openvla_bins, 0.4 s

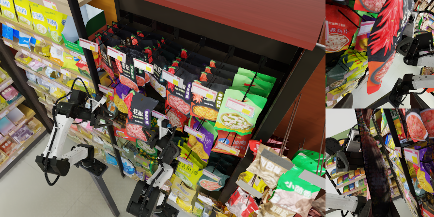R -80 94 1105, -78 -57 26, 52 -36 77, 18. L -243 51 1119, 97 21 16, 6 40 -91, 70. Camera 2273, 0 -63 -77

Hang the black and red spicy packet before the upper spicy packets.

128 128 128 128 128 128 7 134 129 131 126 135 128 191
